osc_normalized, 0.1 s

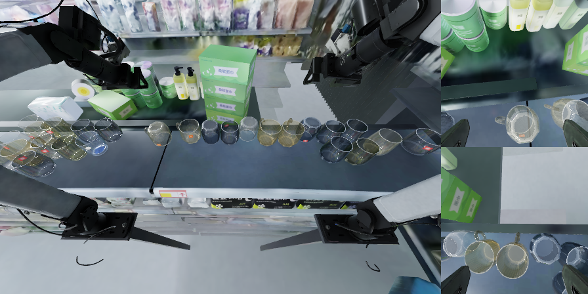R 387 -313 268, 53 12 -84, 2 -99 -13, 92. L 414 321 252, 62 -14 -77, -12 -99 8, 92. Camera -76 -3 545, 59 3 -81, 1 -100 -3

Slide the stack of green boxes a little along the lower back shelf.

[0.107, 0.094, -0.092, 0.040, -0.020, -0.011, -1.00, 0.137, -0.087, -0.088, -0.022, -0.045, -0.022, -1.00]
